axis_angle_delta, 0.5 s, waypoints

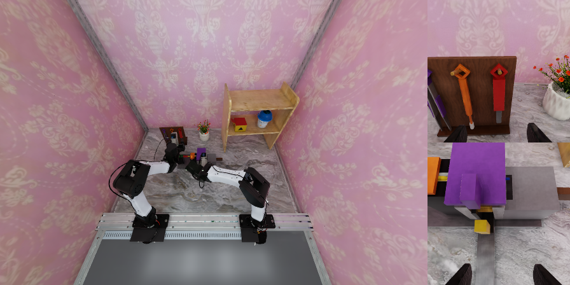R 289 5 108, 64 1 -77, 1 -100 0, 60. L 484 202 172, 99 6 -16, 7 -100 2, 59. Camera -111 -54 898, 62 0 -79, 0 -100 0

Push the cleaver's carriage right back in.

right position: -0.4 -0.5 0.5; rotation: 0.95 0.14 0.28 0.8
left position: -0.1 0.0 -0.5; rotation: 0.59 -0.15 0.80 0.7; gripper: 6.0
